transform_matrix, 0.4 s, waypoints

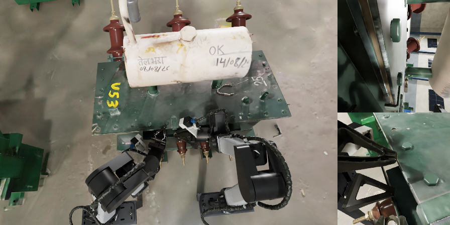R 281 -69 13, 21 91 -36, 93 -30 -20, 15. L 291 -7 8, 90 -38 -21, 20 -9 98, 72. Camera 58 -22 803, 38 -2 -92, -10 -100 -1
right matrix: 0.291 0.932 0.214 0.281 0.290 -0.299 0.909 -0.069 0.912 -0.202 -0.357 0.013; gripper: 0.015
left matrix: 0.393 0.196 0.898 0.291 0.920 -0.086 -0.383 -0.007 0.002 0.977 -0.214 0.008; gripper: 0.072

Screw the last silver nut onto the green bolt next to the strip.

right matrix: 0.287 0.943 0.171 0.273 0.275 -0.252 0.928 -0.052 0.918 -0.219 -0.332 0.007; gripper: 0.010
left matrix: 0.393 0.196 0.898 0.291 0.919 -0.083 -0.385 -0.007 -0.001 0.977 -0.213 0.008
